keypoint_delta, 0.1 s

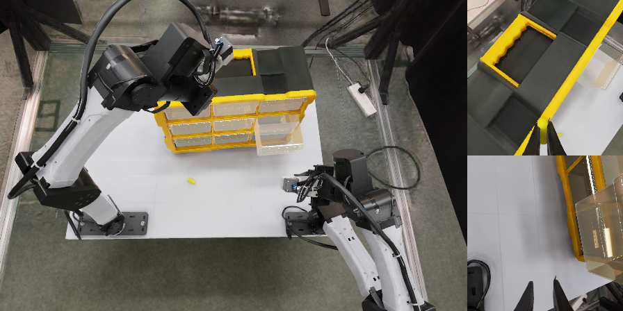R 218 778 226, -49 77 41, 7 -43 90, 17. L -26 567 367, 43 78 45, 67 7 -74, 5. Camera 934, 5 93 35, 100 -5 0

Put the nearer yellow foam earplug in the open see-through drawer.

R500499499497495506495498497 L521493483507494501516493497
